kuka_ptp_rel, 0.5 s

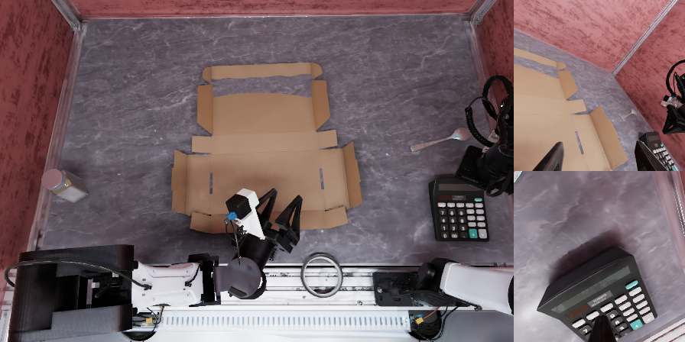R joints -20 83 54 -57 11 9, 222 -423 86, -1 -21 -98, -50 -85 19, 0. L joints -85 91 18 67 -55 -40, 168 -5 158, 87 -49 -6, -37 -73 58, 60. Camera 19 38 786, 31 1 -95, 0 -100 -2

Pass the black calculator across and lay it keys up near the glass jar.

R: PTP_REL {A1 -9.81, A2 0.33, A3 0.81, A4 -1.80, A5 -13.76, A6 -25.18}
